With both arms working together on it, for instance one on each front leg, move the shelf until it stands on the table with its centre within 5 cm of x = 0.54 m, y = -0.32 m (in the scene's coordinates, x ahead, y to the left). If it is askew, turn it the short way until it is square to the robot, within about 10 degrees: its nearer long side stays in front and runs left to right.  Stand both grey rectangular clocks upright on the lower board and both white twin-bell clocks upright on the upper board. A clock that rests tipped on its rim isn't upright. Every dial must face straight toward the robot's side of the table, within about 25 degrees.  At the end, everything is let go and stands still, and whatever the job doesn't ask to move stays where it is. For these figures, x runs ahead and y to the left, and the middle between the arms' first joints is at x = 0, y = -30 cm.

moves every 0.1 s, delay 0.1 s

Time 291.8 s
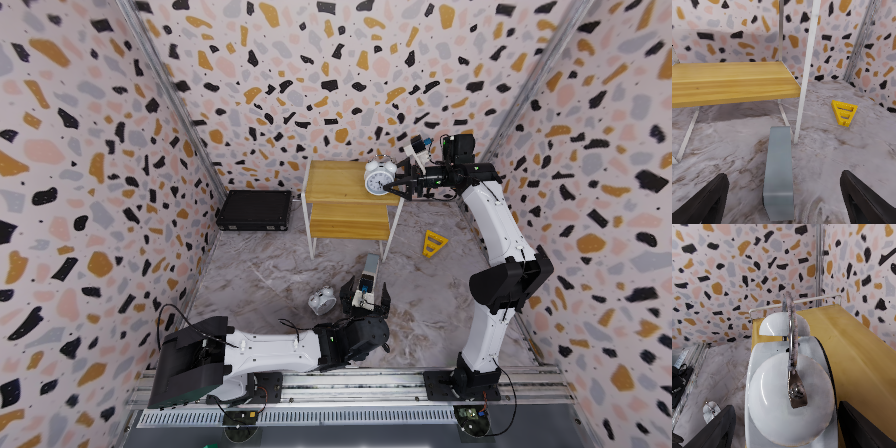C550 R536601377403522515517509598071 L527648323527521594596492474084

R513502497497501499500 L486498494500499505500
R525500493496502499500 L471496488499497509500
R537496491497503499500 L453485479499497510500
R542495490499504499500 L438475474499497508500
R537505482503502497500 L438474475500498504500
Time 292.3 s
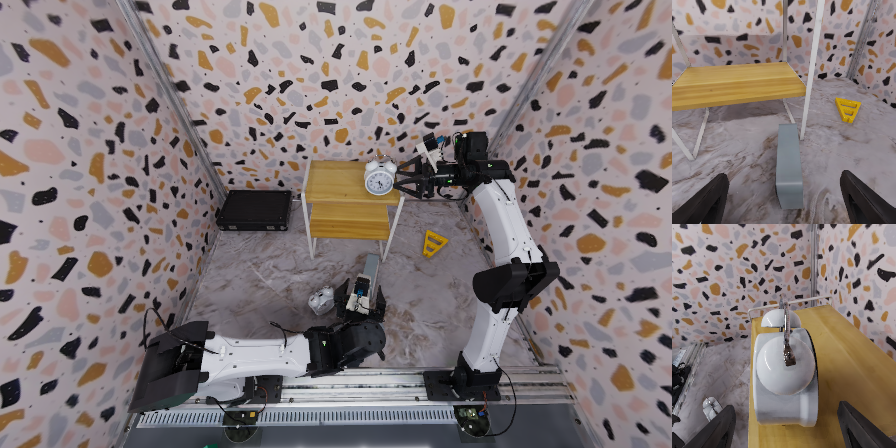C550 R547597376404521519521505598071 L518642317527522594596495474084

R531518473506500496500 L443479478500498503500
R522533459506497495505 L457491484499499503500
R517534447508496496505 L468497488499500503500
R510537439508494496500 L480503494499500504500
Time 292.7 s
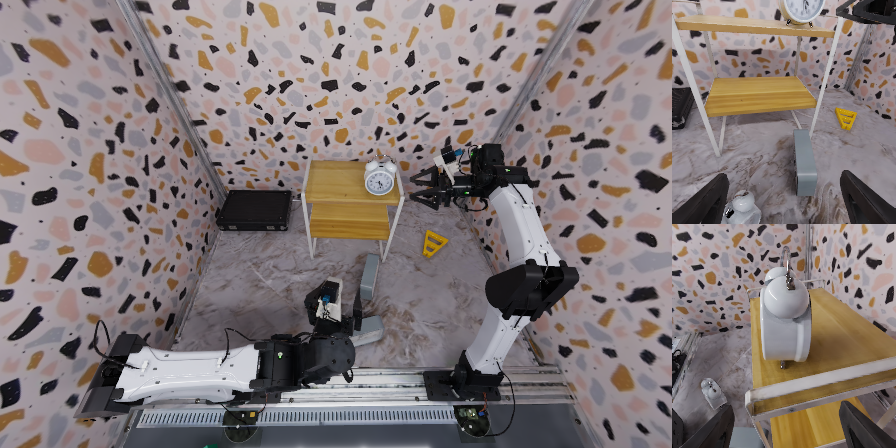C550 R556608369405524520521502598075 L505632310528519594596489473084

R505543437507493497500 L488506497499499504500
R499550438505492497500 L492509499499499504500
R496555438503492498500 L494508499499499504500
R493555439502491499506 L495507500500500503500
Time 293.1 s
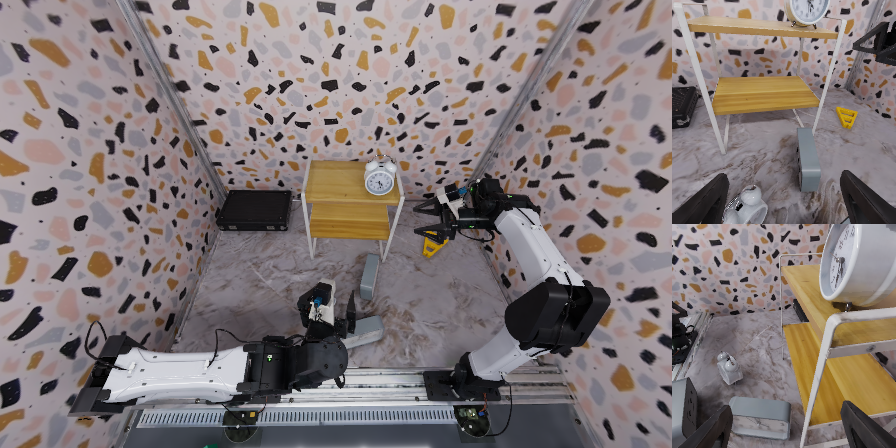C550 R558622353405525516516498599075 L503631309528520594596490473084

R491554439502491499506 L495506500500500503500
R489553441502491500505 L495506500500500503500
R487554440502490500500 L495505500
R485554441502489501500 L495505500
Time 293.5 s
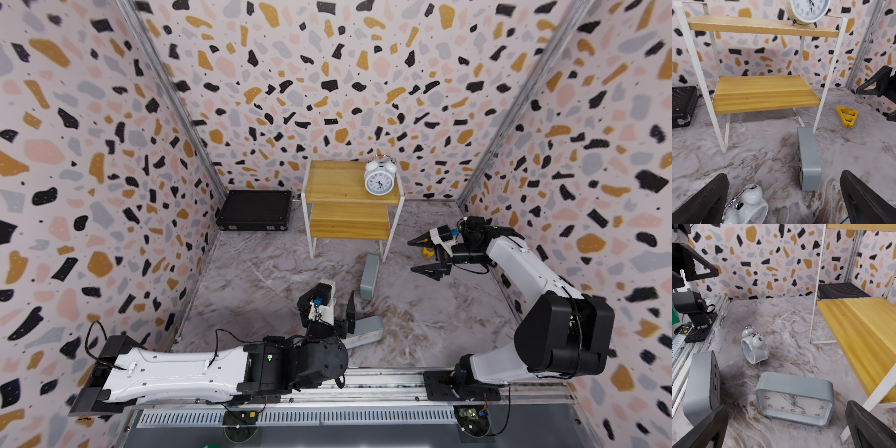C550 R556641335404526509508498600082 L503632309528520594596490474084

R483554442501488501500 L495505500
R482554443499487502500 L495505500
R482552444498487503500 L495505500
R482546449497488504500 L496504500
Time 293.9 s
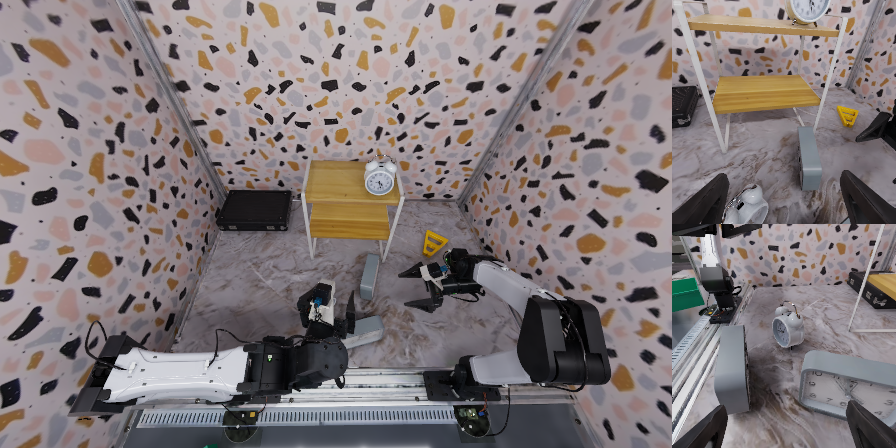C550 R551660318403525497497499600083 L503632309528520594596490474084

R483542454494489505500 L497503500
R486531463494491504500 L498502500
R489524469493492503500 L498502500
R493512478493495502500 L498502500
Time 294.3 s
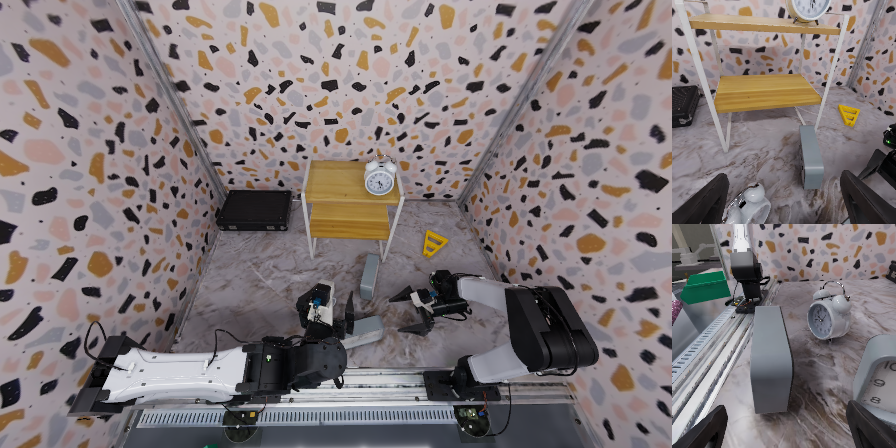C550 R547673305403521485485503599083 L502633309528521594596491474084

R496506484492497501500 L498502500
R499501487493499500500 L499502500
R499500487492499500500 L499502501
R499501486492499499500 L499501500
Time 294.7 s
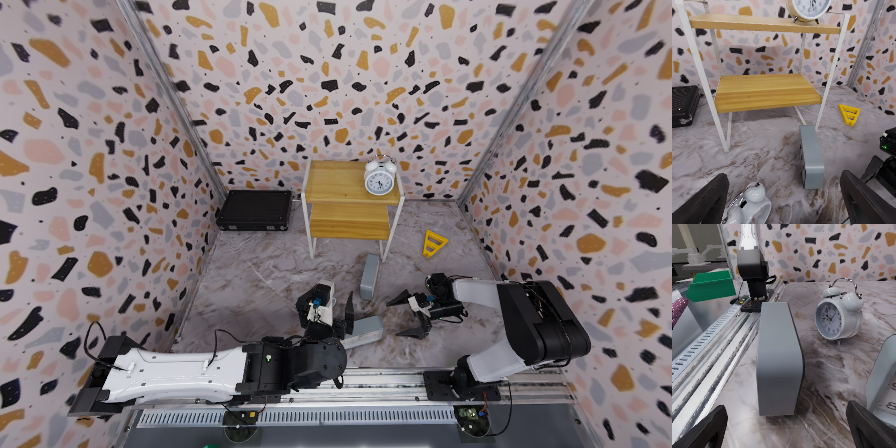C550 R545675304403520483483502599083 L502633309528521594596491474084

R499501486492499499500
R500501486492499499500
R500500486491499499500
R500499486491499499500
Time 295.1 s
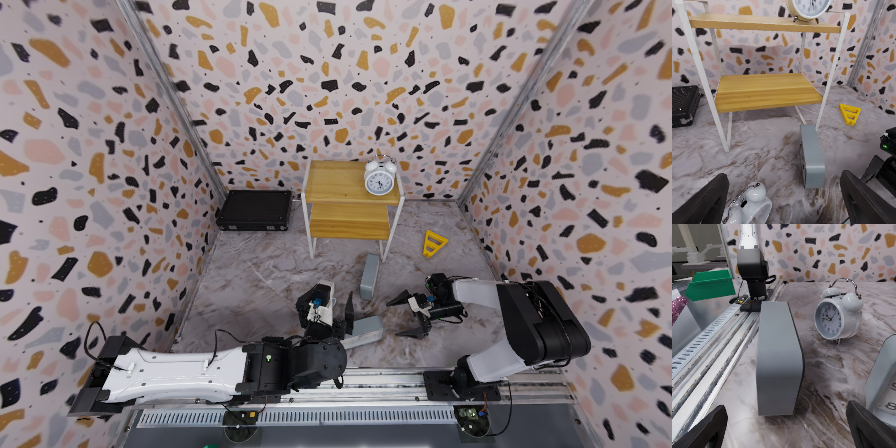C550 R545675304403520483483501599083 L502633309528521594596492474084

R500499486491499499500
R500499486491499499500
R500499486491499499500
R500499486491499499500
R500499486491499499500
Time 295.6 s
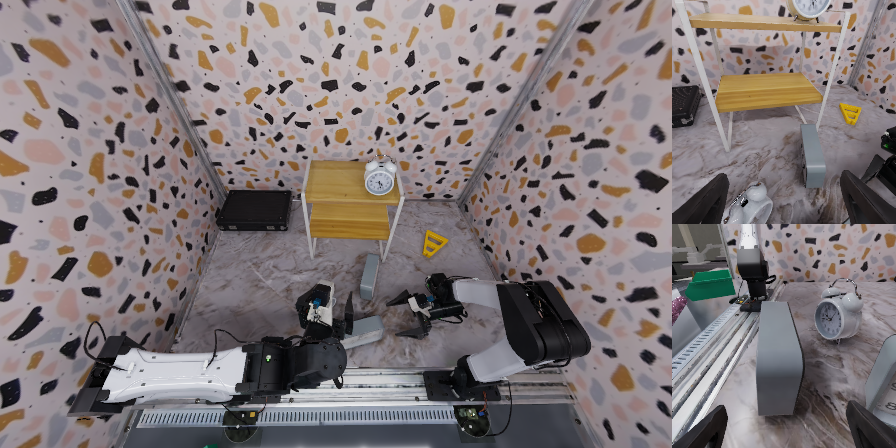C550 R545675304403520483483501599083 L502633309528521594596492474084

R500499487491499499500
R499499489493499499500
R499499493496499500500
R500499495497499500500
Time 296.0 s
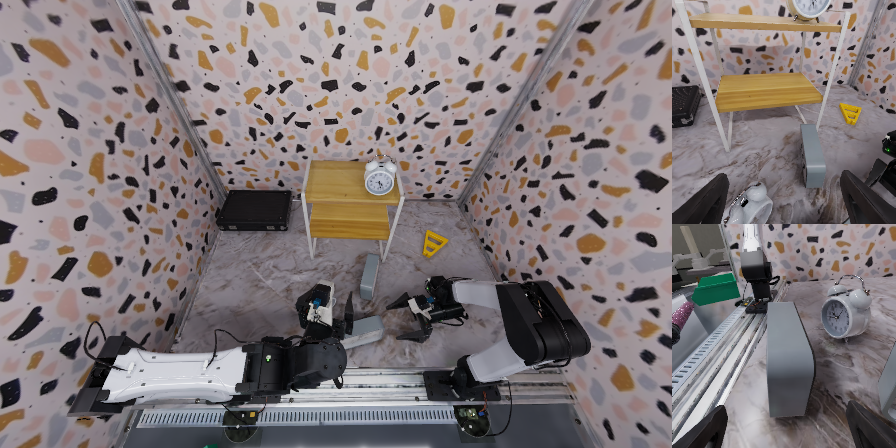C550 R545675302404519481482506598083 L502633309528521594596492474084

R500499497
R500499498
hold
hold
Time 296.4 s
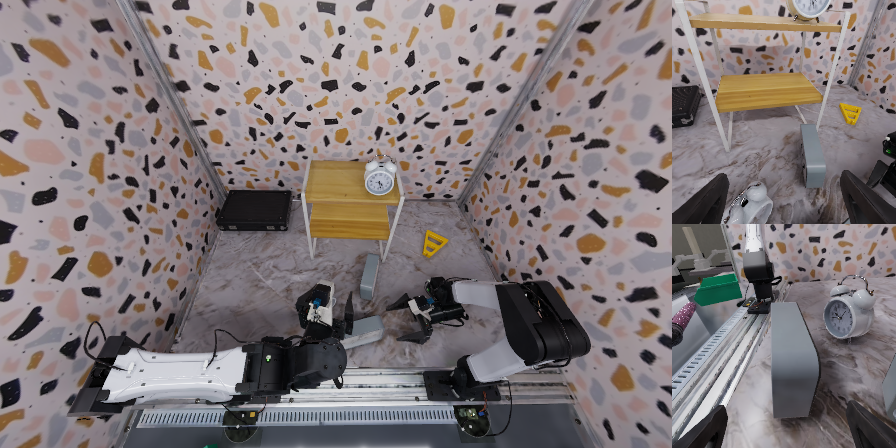C550 R545675301404519481482507598083 L502633309528521594596492474084

R493504503498498500500
R487508507498497500500
R483509508499496500500
R483508509500497500500
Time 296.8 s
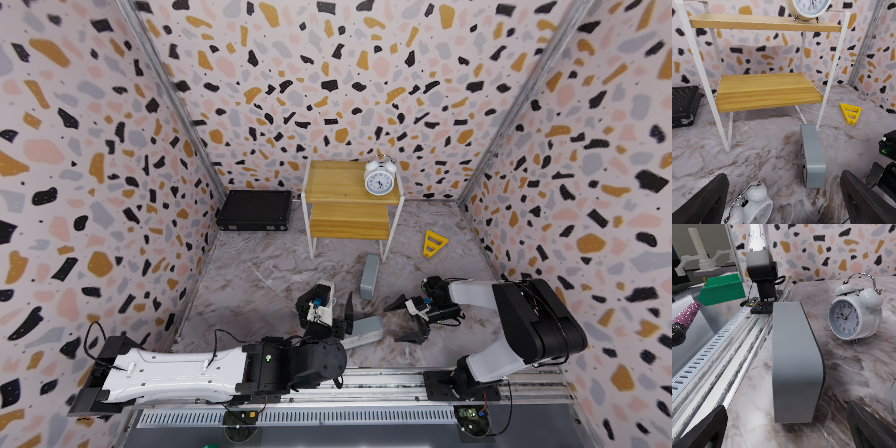C550 R543676300404519477478508597083 L502633309528521594596492474084

R487507506
R489506504
R491505504
R491502505503501500500
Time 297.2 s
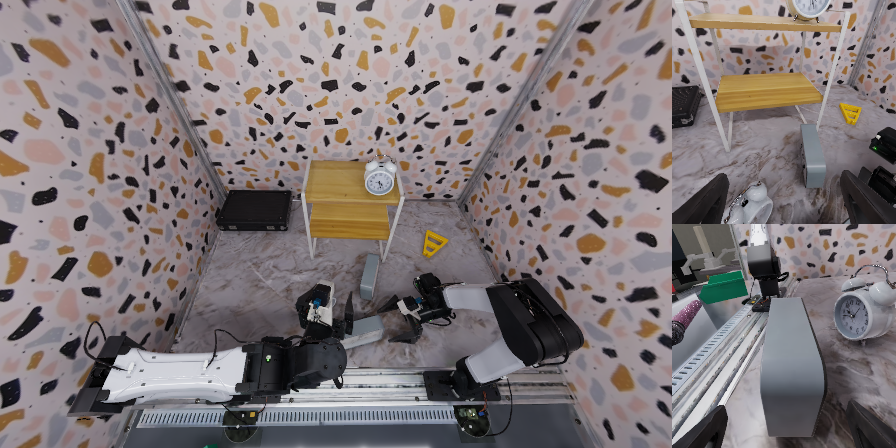C550 R539680300405519474476510596083 L502633309528521594596492474084

R491501506503501500500
R491501506503502500500
R491502505503502500500
R491502506503502500500
